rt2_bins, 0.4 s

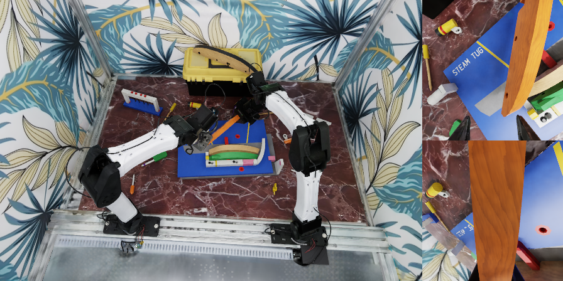R 424 -63 116, 12 49 -86, -60 -66 -46, 20. L 308 75 159, 51 -9 -86, -53 -82 -23, 47. Camera -179 10 979, 50 2 -87, 5 -100 1

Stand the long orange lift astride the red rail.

0 128 128 128 128 128 128 255 130 91 118 154 115 100 124
